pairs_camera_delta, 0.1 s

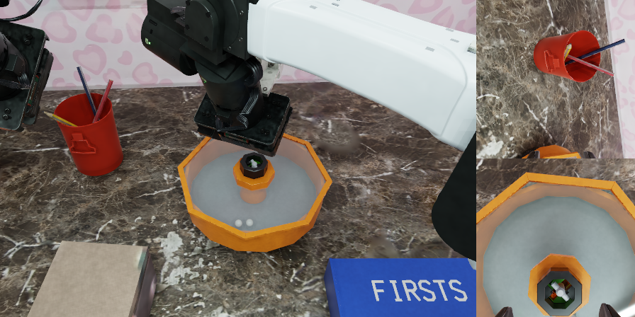R 19 -26 561, 16 37 91, 91 29 -28, 57. L -238 -70 469, -14 13 98, 19 -97 16, 27. Camera 543, 0 -71 -70

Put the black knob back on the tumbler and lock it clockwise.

R: position x=+20 y=-25 z=-37 rotation rx=-0.6 ry=+1.1 rz=-0.4 grip=+1 | L: position x=+0 y=+0 z=+0 rotation rx=-0.1 ry=+0.0 rz=+0.1 grip=+1
